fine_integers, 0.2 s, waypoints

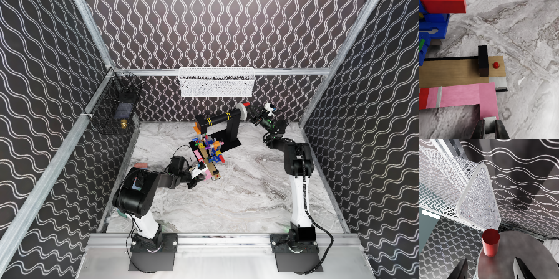R 621 -166 247, 60 72 35, 34 16 -93, 44. L 305 104 40, 29 -75 -60, -93 -37 2, 11. Camera -125 62 900, 63 0 -78, 0 -100 0
62119,-16618,24651,-12023,3311,-7444,4439,30465,10425,3960,20195,-13442,9854,1123

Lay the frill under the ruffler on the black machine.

62118,-16617,24656,-12019,3305,-7448,4389,32767,11312,4268,20799,-13320,10508,0
